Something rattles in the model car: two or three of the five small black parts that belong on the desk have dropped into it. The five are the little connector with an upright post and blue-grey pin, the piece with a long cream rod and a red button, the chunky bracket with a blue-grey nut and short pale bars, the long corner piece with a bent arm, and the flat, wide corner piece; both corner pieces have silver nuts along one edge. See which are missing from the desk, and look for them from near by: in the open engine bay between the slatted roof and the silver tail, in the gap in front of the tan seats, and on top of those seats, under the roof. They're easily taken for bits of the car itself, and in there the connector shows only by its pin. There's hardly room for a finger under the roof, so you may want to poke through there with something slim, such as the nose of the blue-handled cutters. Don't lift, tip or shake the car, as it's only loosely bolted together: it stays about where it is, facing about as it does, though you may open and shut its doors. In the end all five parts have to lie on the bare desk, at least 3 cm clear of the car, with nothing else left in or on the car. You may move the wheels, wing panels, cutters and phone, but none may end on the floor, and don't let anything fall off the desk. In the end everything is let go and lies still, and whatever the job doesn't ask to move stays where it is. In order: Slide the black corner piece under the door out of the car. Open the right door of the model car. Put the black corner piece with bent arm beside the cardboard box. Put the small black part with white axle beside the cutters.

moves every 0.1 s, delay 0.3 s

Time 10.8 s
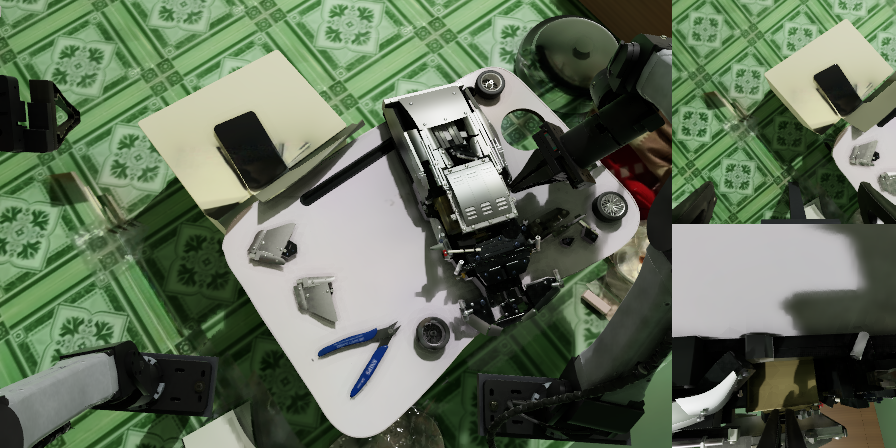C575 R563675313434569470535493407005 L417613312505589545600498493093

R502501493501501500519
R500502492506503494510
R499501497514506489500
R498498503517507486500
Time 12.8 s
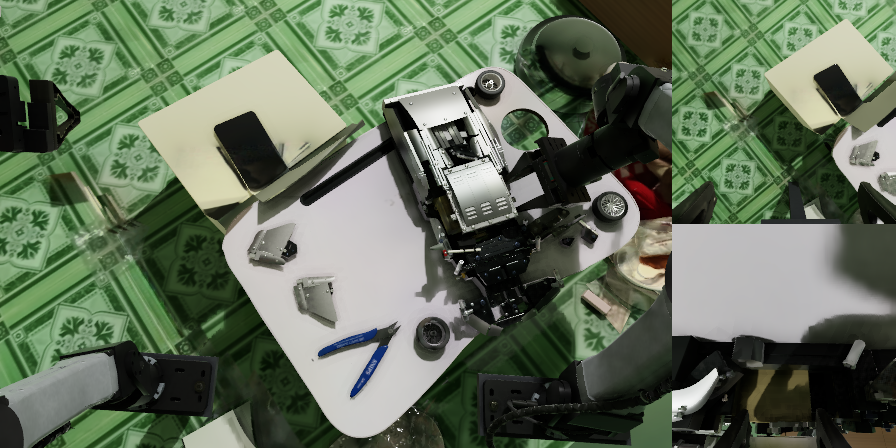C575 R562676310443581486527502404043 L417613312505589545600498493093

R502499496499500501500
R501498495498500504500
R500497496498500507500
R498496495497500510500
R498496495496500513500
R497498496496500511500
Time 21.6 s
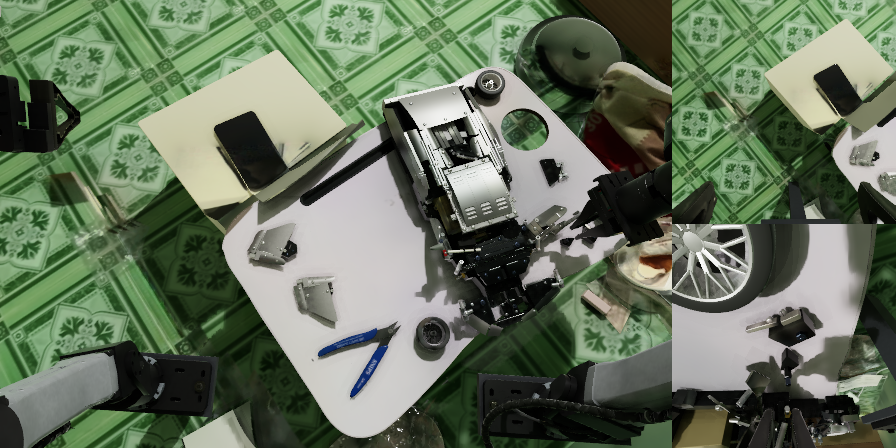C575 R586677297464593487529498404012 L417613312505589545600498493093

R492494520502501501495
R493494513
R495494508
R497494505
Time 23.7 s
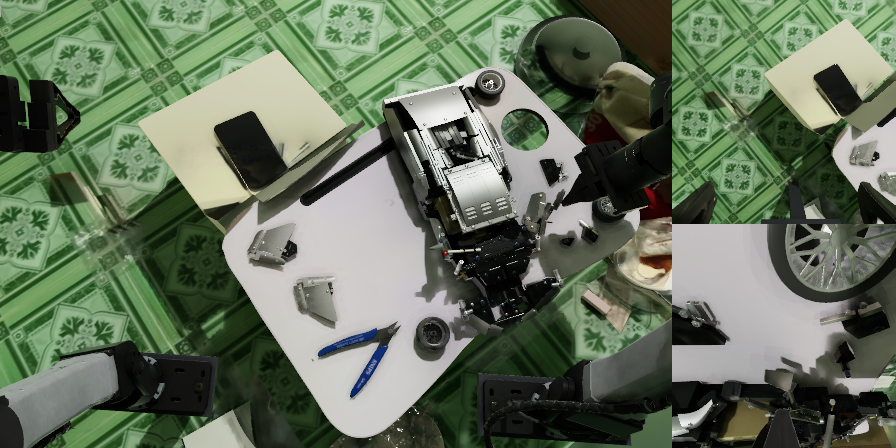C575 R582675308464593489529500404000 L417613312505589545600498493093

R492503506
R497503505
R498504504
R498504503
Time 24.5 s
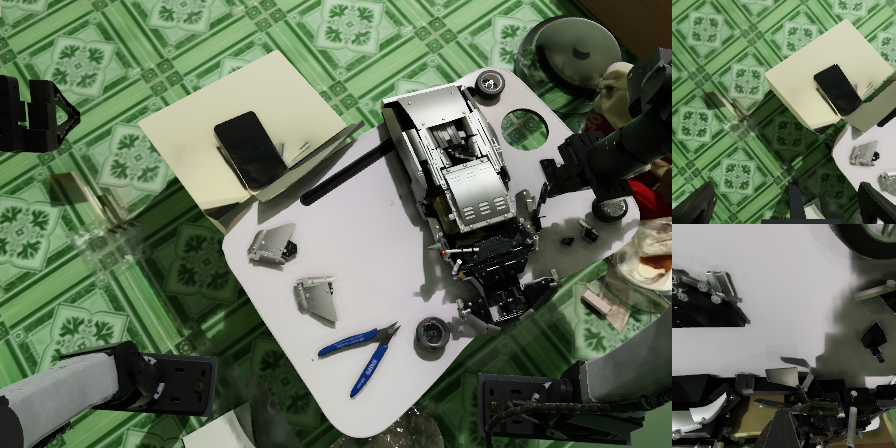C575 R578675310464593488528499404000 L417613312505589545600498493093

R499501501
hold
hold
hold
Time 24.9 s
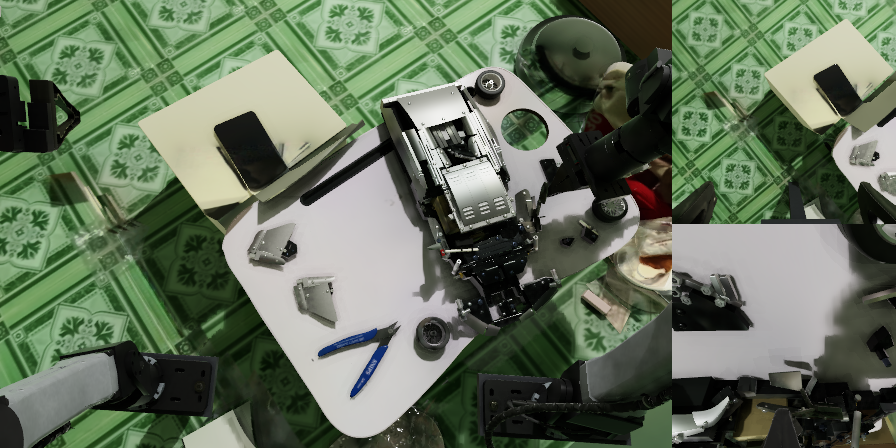C575 R577676311464593489528499404000 L417613312505589545600498493093

R503492499
R507483498
R507468500
R507457501
R498461501500487497514
R490469499500475495508
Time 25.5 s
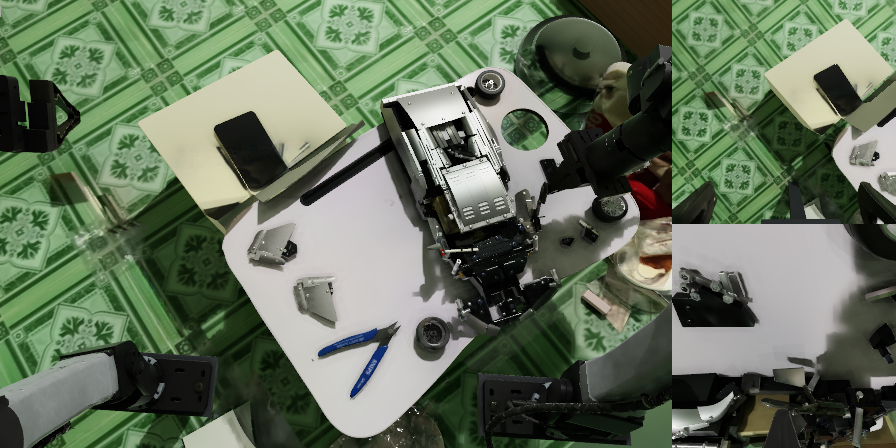C575 R577674312464593489528500404000 L417613312505589545600498493093

R482480497501459493508
R479489497501449491500
R482493498503443490511
R487494500505441489508
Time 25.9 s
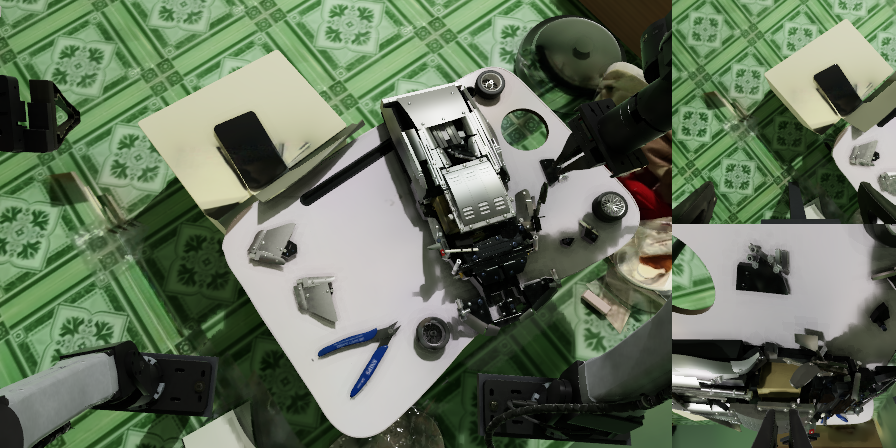C575 R575662317466594490540504409010 L417613312505589545600498493093

R489494503507440490512
R489494506508439491509
R489495508509439493513
R488496510510439495509
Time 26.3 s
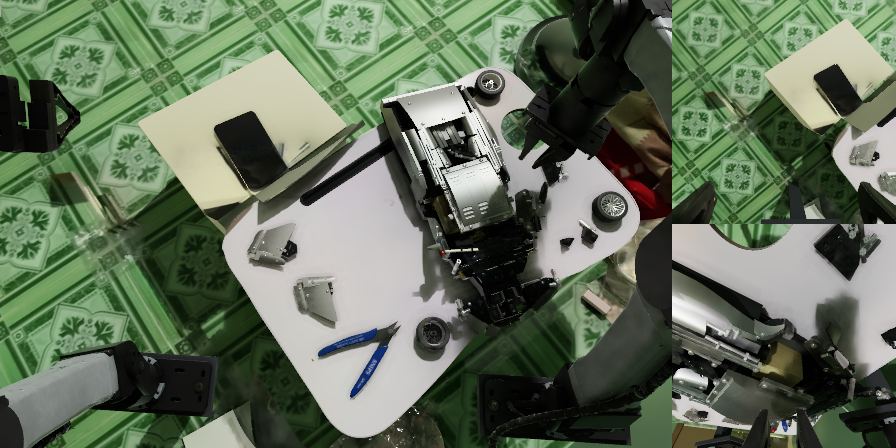C575 R564660319482596481583505444021 L417613312505589545600498493093

R487497512511438497506
R486498517512438499500
R484498519513438501500
R483498520513438503500
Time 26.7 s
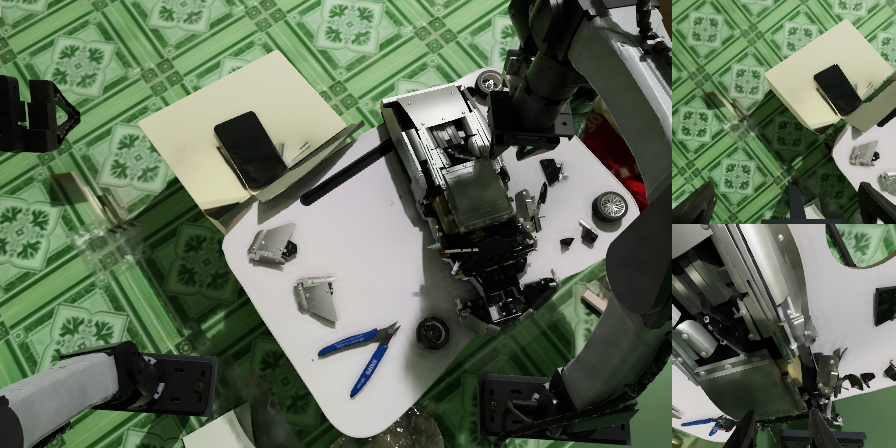C575 R556660320496599483600504501035 L417613312505589545600498493093

R485501519511450503500
R488503516509461502500
R495503512506476500500
R501502508504486499500
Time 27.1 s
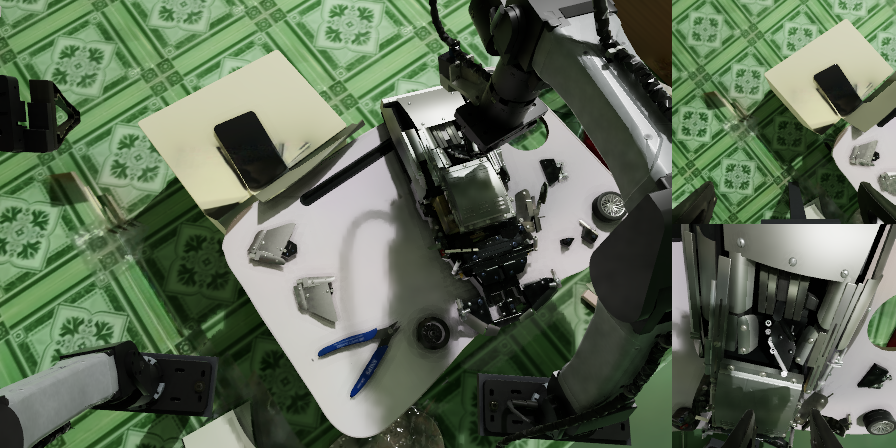C575 R548661324499600493582505557036 L417613312505589545600498493093

R505502505503493498500
R506502504502496498500
R506502503501498498500
R506501503501498498500
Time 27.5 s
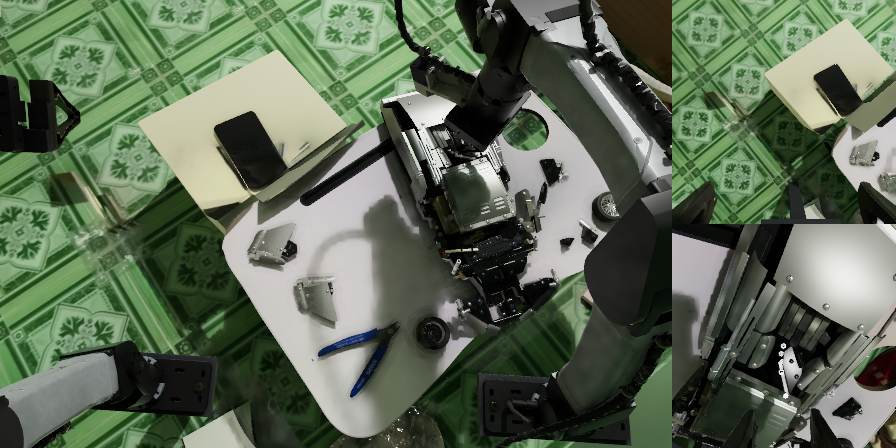C575 R544661327498600498566503575036 L417613312505589545600498493093

R506501502
R505501501
R503501501
hold
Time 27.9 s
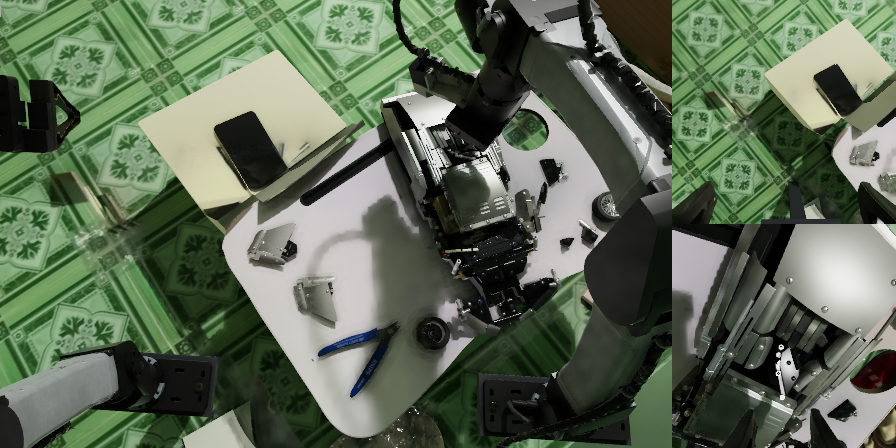C575 R545661327499600499564501577036 L417613312505589545600498493093

hold
hold
R498501502496495496500
R496503503491488491500
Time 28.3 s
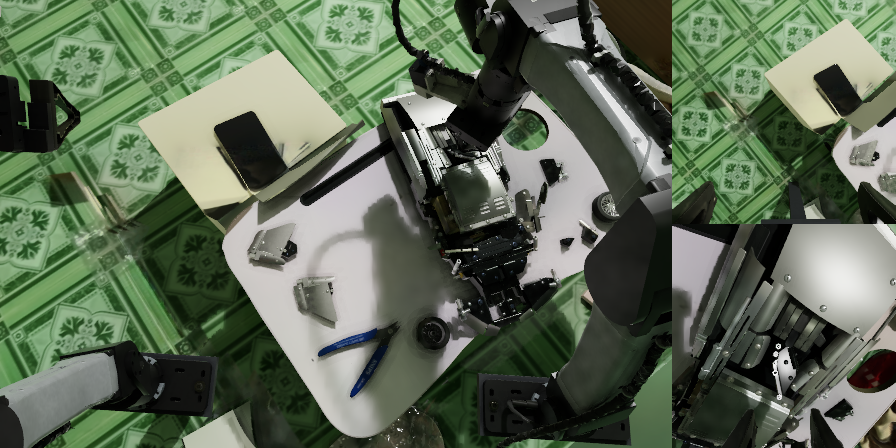C575 R545661327500600499563501578036 L417613312505589545600498493093

R494505505488481487496
R493504500486477485500
R496503493488475485495
R499501491491475486500
R506503488492483489500
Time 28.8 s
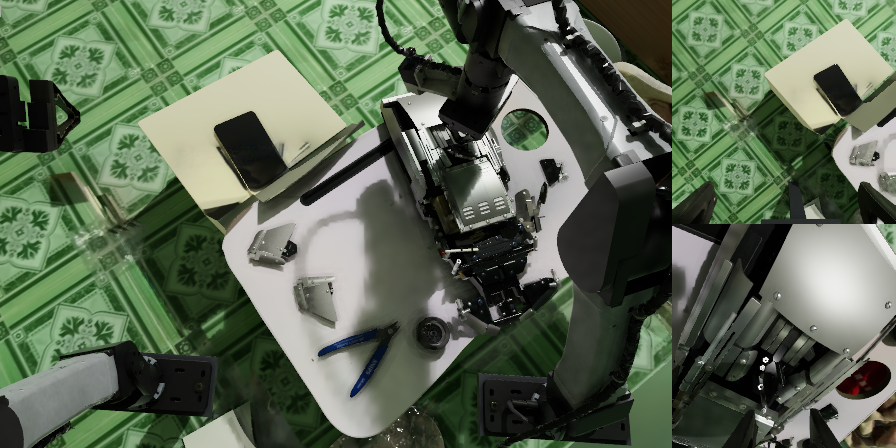C575 R544664332508600494554501584034 L417613312505589545600498493093

R508507491493490492500
R509511493493496494500
R509514492492498495500
R507510492493499496500
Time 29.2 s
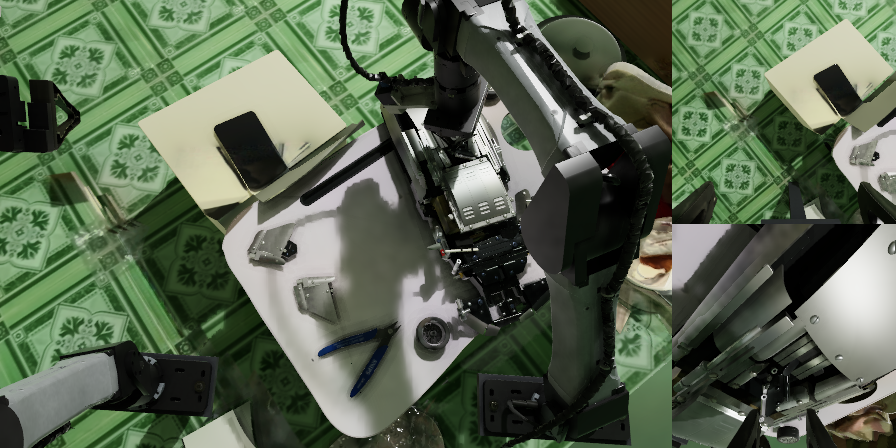C575 R542667331520597489536503593031 L417613312505589545600498493093

R505505491494499497500
R504500492496500498500
R504499492496500498500
R504499492496500498500
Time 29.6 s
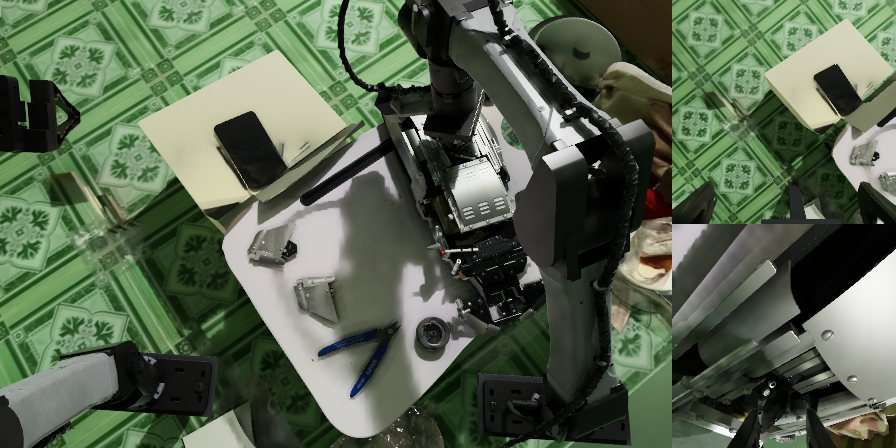C575 R543671331524596486533505594031 L417613312505589545600498493093

R504499492496500498500
R503499493497500499500
R502499495
R501500497
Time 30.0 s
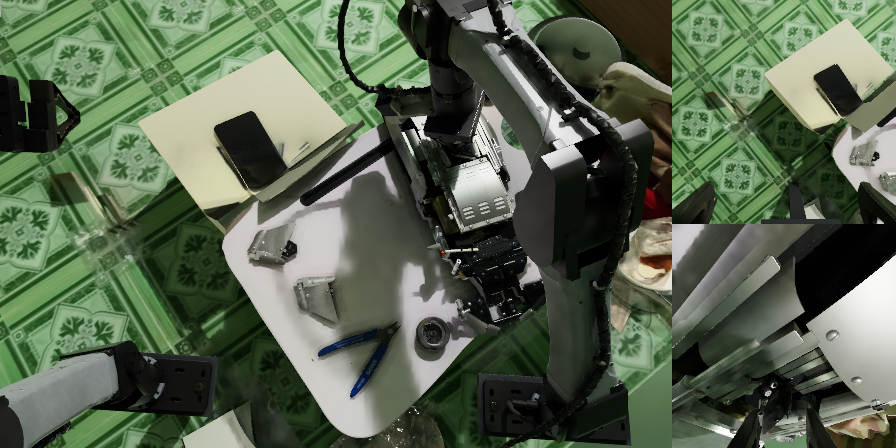C575 R543671330524596485533506594031 L417613312505589545600498493093

hold
hold
hold
R501503500
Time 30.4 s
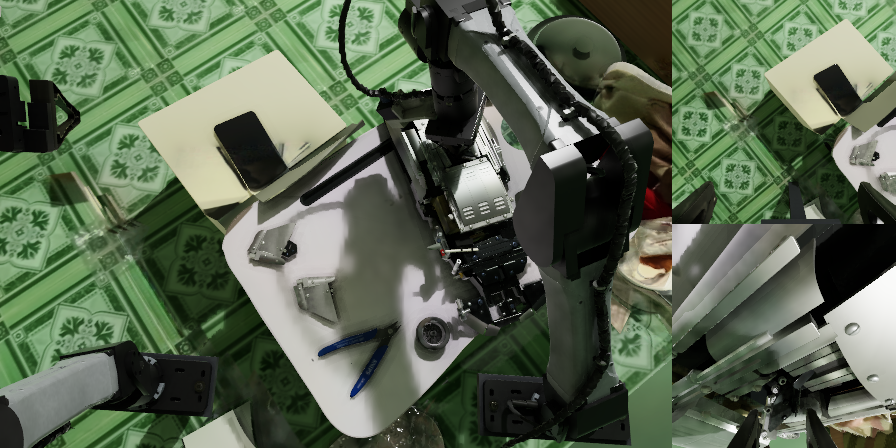C575 R544671329525595483533508594031 L417613312505589545600498493093

R503507500
R503509500
R501506504503500501500
R499501505503500502500
R498497505503500502500
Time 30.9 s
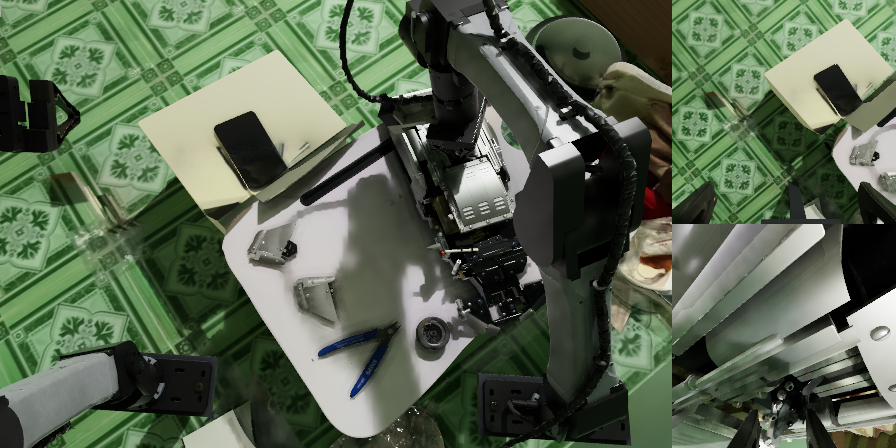C575 R545673327527594480533510594031 L417613312505589545600498493093

R498496504503500502500
R498496504503500502500
R498496504503500502500
R498496504503500502500
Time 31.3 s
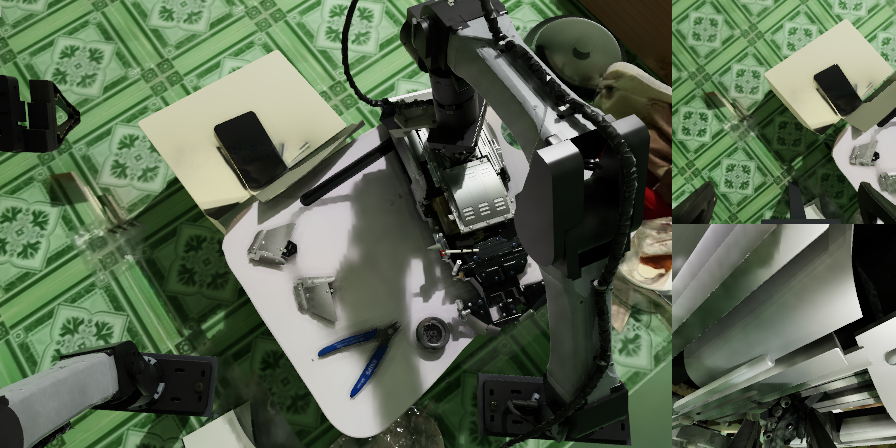C575 R546675327527594480533510594031 L417613312505589545600498493093

R498496504503500502500
R499496504503500501500
R499495504503501501500
R499496504503501501500
R499496504503500501500
R499497503
hold
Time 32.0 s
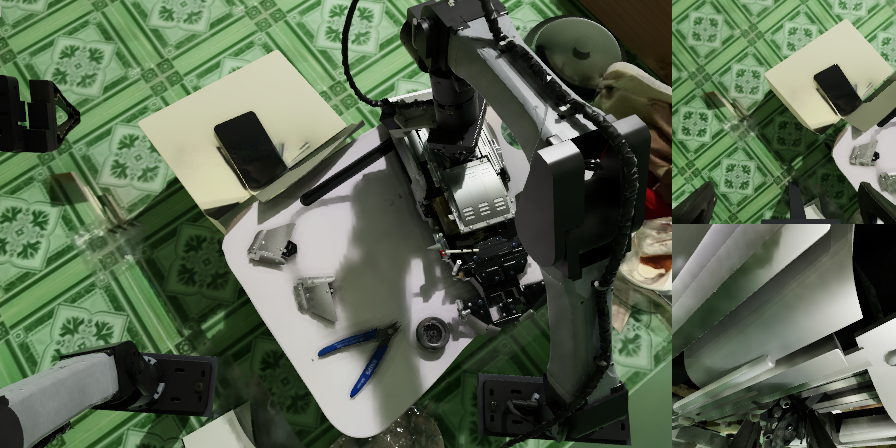C575 R546675327526594481533510594031 L417613312505589545600498493093

R500500498
R500501498
R500501498
R500501498
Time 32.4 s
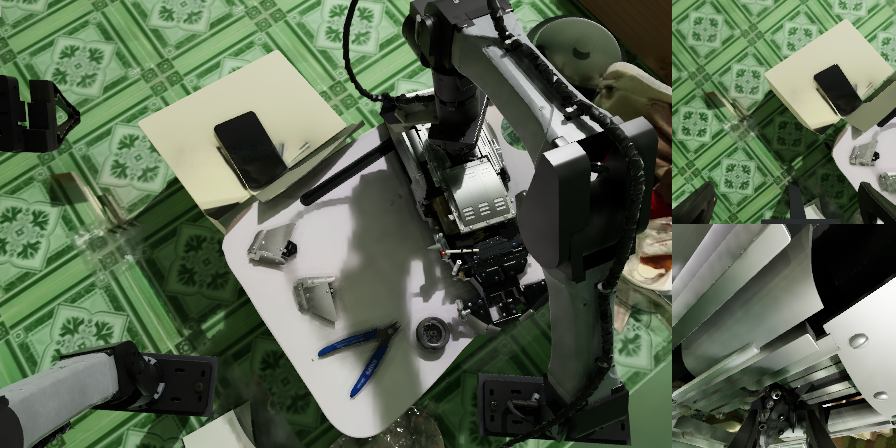C575 R545674329525595484533507594031 L417613312505589545600498493093

R500501498
R499501498
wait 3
R500501497
R498502496
R499502496
hold
R498499500501501500495
R498498501501501500495
R498498501501501500492
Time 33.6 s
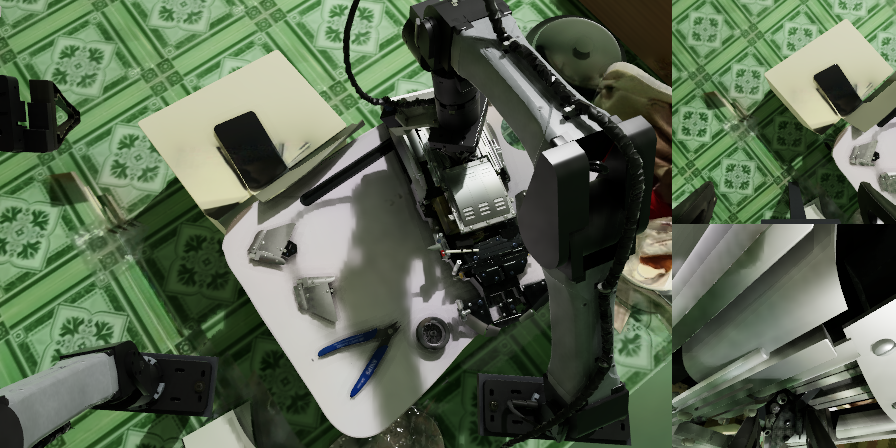C575 R546675327526595482533509594031 L417613312505589545600498493093

R498498501501501500492
R499498500501500500492
R499498500501500500492
R499498500500500500495
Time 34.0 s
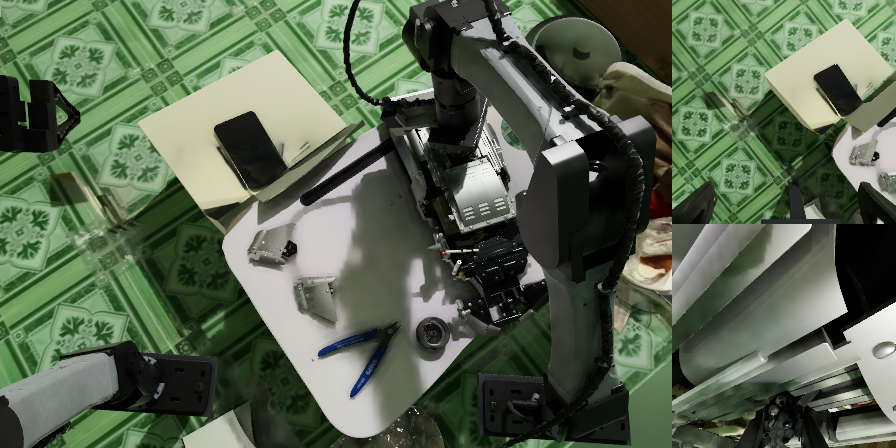C575 R546675328526595482533509594024 L417613312505589545600498493093

R499498500500500501506
R499498500
R499498500
R499498500
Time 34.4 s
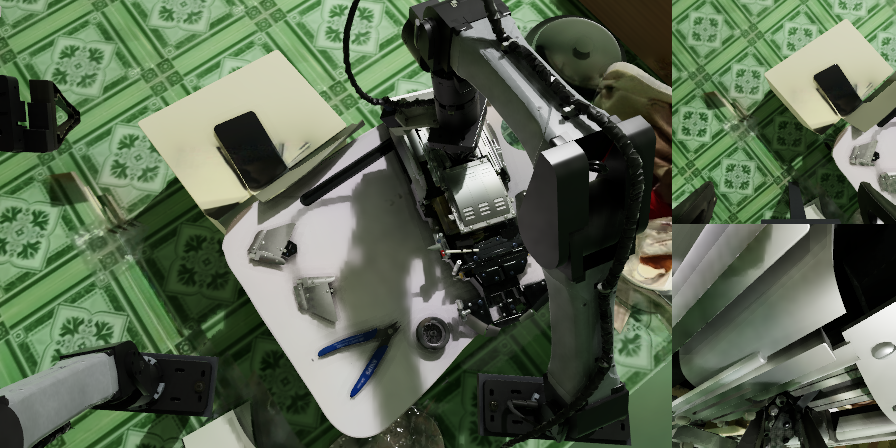C575 R546675328526595482534508594023 L417613312505589545600498493093

R499498500
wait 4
R499494502
R499489503
R497482503502500501500
R496481501503499501500
R493481497503499501500
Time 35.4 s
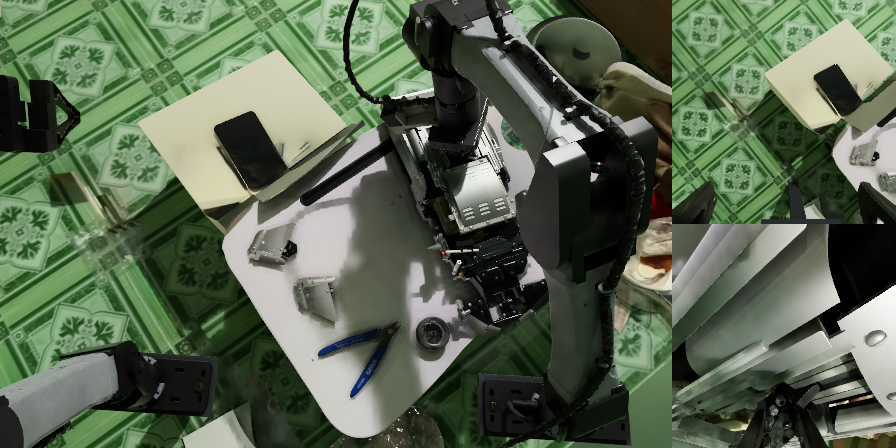C575 R545673328525595483534508594024 L417613312505589545600498493093

R489479496504499501500
R475488486503498503500
R464498476501498504500
R452514464504496508500
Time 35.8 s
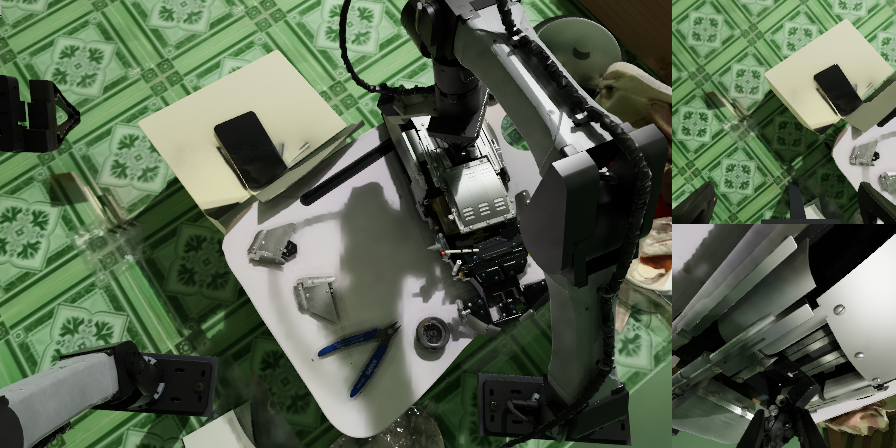C575 R543666329523596487532505595024 L417613312505589545600498493093

R444527462508495512500
R440537465513496516500
R436540475518497520500
R444542488517499519500
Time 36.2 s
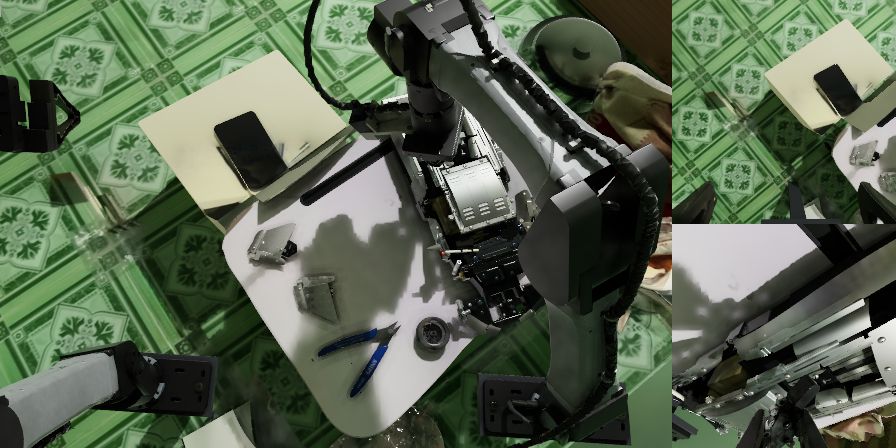C575 R531664318520597490526505596024 L417613312505589545600498493093

R452542497515500517500
R466538510512502513500
R479534514509503510500
R487525516507503507500
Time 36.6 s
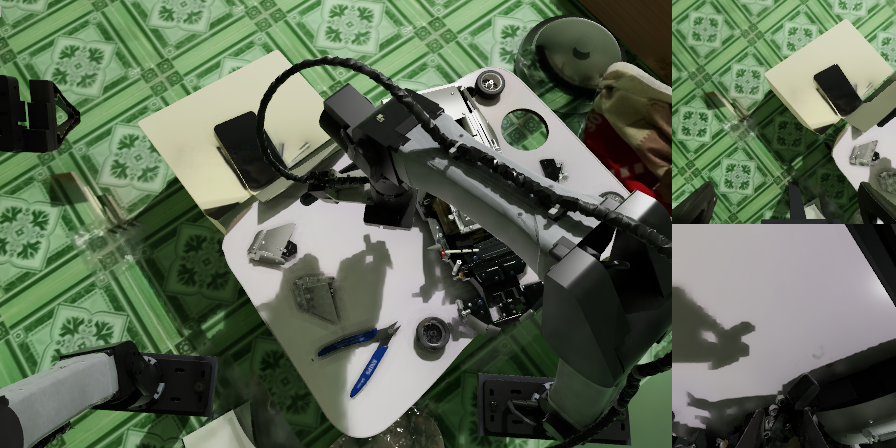C575 R516675303508600500517499598024 L417613312505589545600498493093

R492523513504503504500
R496519510503502502500
R499518507
R501519504
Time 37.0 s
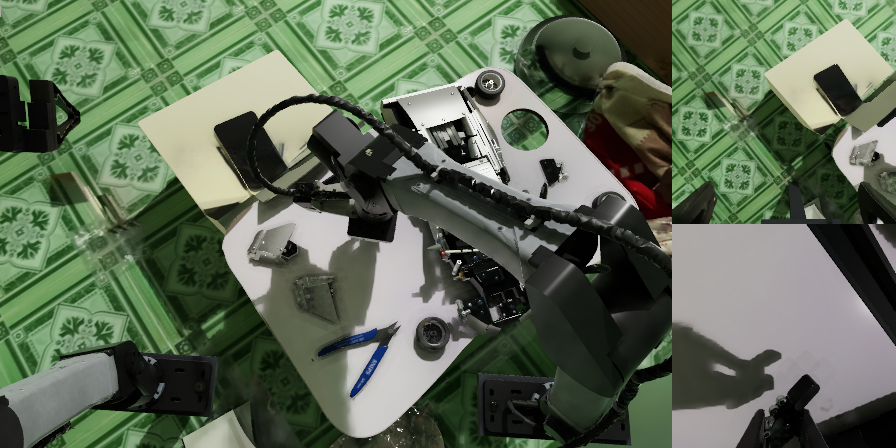C575 R509681304500600507518493598024 L417613312505589545600498493093

R501518504
R502518503
R502516503
R503511502
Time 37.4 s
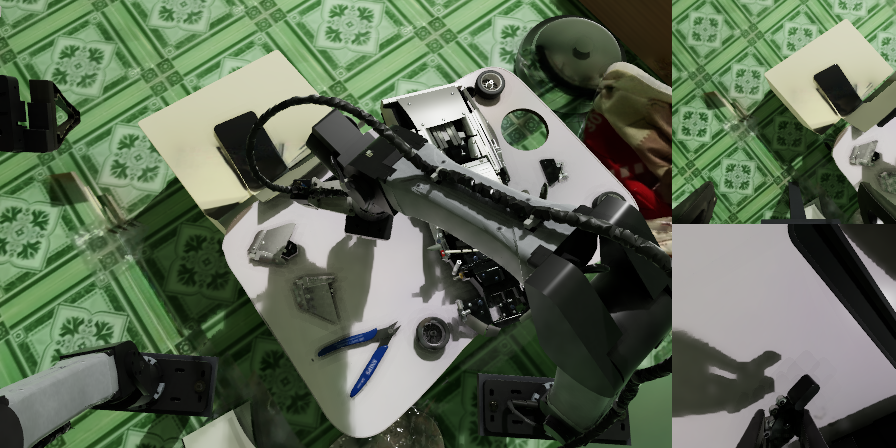C575 R508682305498600510518491598024 L417613312505589545600498493093

R501504503
R501500503
hold
hold
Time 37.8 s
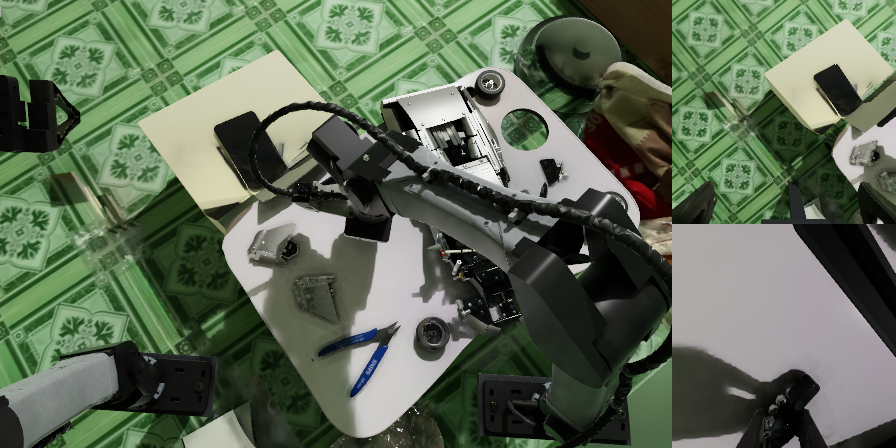C575 R508686305498600509519492598024 L417613312505589545600498493093

hold
hold
R501500500499500500514
R501500499499500500513
R500500499500500500508
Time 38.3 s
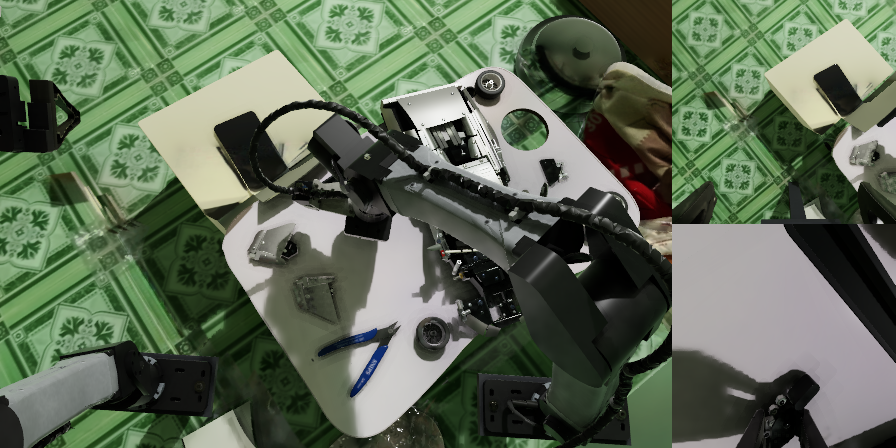C575 R508686306498600509520491598024 L417613312505589545600498493093

hold
hold
hold
R500490498
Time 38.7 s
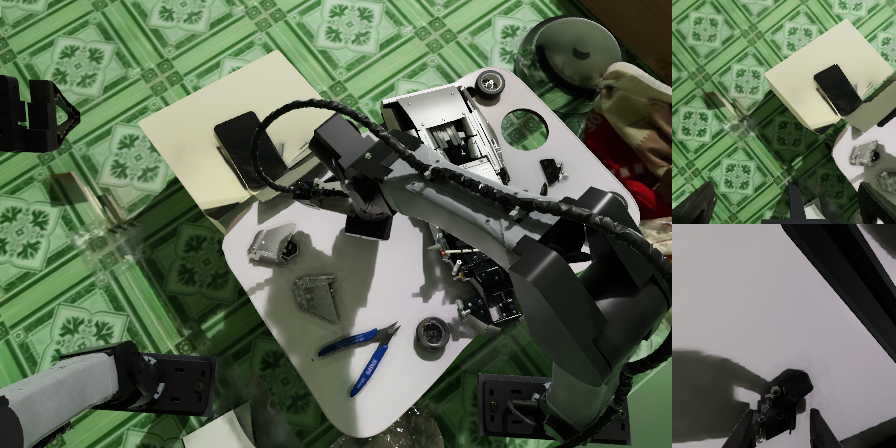C575 R509686306498600509520491598036 L417613312505589545600498493093

R500480497
R504469496499499500500
R505459496
R519450489500494504489
R534445481499489506489
R551448472497484506484
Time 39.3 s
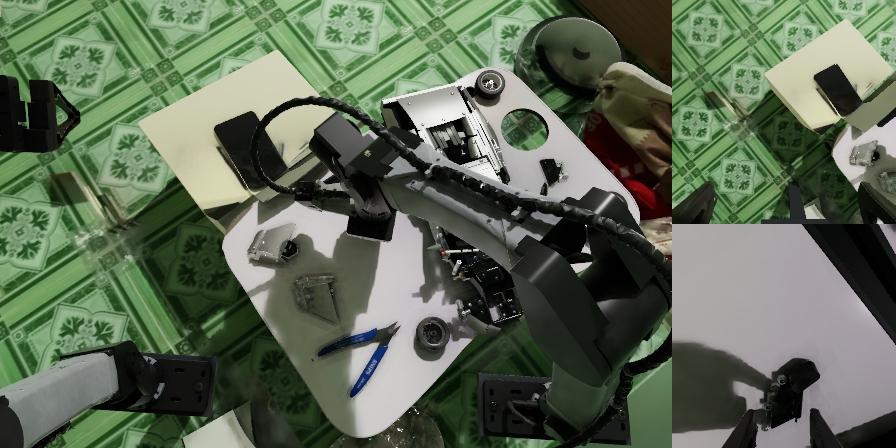C575 R510684305500600507520493598036 L417613312505589545600498493093

R560455465495481505489
R558468462493479504493
R553477462493478504500
R537491469494482504500
